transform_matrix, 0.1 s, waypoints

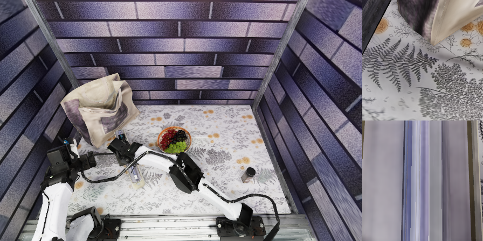R 333 224 34, 48 28 -83, 45 -89 -4, 70. L 255 400 150, 70 23 -68, 31 -95 0, 94. Camera -138 -38 870, 65 -2 -76, -2 -100 1
right matrix: 0.749 0.453 0.484 0.333 0.356 -0.891 0.283 0.224 0.559 -0.040 -0.828 0.034; gripper: 0.070
left matrix: 0.642 0.310 0.702 0.255 0.212 -0.951 0.226 0.400 0.737 0.003 -0.676 0.150; gripper: 0.094

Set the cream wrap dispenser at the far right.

right matrix: 0.746 0.454 0.488 0.334 0.353 -0.890 0.289 0.225 0.565 -0.043 -0.824 0.039; gripper: 0.053
left matrix: 0.644 0.309 0.700 0.255 0.214 -0.951 0.223 0.399 0.734 0.006 -0.679 0.150
